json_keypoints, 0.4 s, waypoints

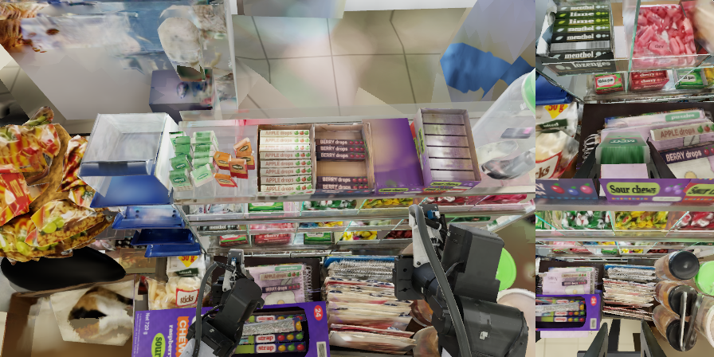R 277 -257 460, 50 0 -87, 0 -100 0, 27. L 313 60 190, 71 -6 -70, -7 -100 2, 37. Camera 140 -11 1132, 41 -1 -91, -3 -100 -1
{"right": {"points": [216.7, -257.3, 564.2, 276.4, -233.9, 460.0, 276.6, -280.8, 460.2]}, "left": {"points": [227.4, 67.3, 273.9, 310.7, 31.2, 190.4, 314.9, 87.9, 189.5]}}

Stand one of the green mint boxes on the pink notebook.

{"right": {"points": [217.6, -256.7, 563.6, 277.0, -234.1, 459.2, 277.1, -280.8, 459.5]}, "left": {"points": [226.9, 73.3, 235.3, 308.8, 39.2, 150.1, 313.3, 92.1, 149.9]}}
